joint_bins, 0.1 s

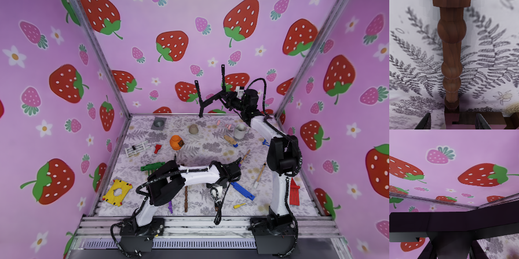R joints 10 124 106 15 -37 76, 600 -92 313, 68 73 -4, 13 -18 -98, 32. L joints -66 118 84 -50 -15 114, 203 -47 34, 27 2 -96, -2 100 1, 45. Camera -124 55 882, 64 0 -77, 0 -100 -1

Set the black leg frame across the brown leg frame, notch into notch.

128 128 128 128 128 128 0 128 129 127 130 128 128 119
